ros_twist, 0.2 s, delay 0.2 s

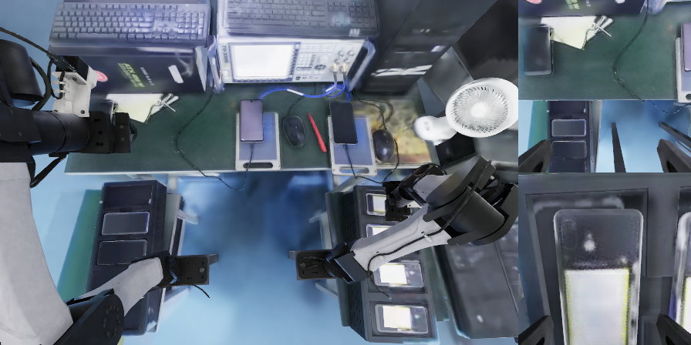R 181 -503 169, -5 -24 -97, -99 13 2, 91. L 281 272 585, 47 1 -88, -3 -100 -2, 92. Camera 58 -6 997, 30 -3 -95, -4 -100 2

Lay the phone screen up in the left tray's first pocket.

right_twist: {linear: {x: 0.003, y: 0.001, z: -0.031}, angular: {x: 0.00, y: 0.00, z: 0.00}}
right_gripper: {position: 0.092}
left_twist: {linear: {x: 0.000, y: 0.000, z: 0.000}, angular: {x: 0.00, y: 0.00, z: 0.00}}
left_gripper: {position: 0.092}
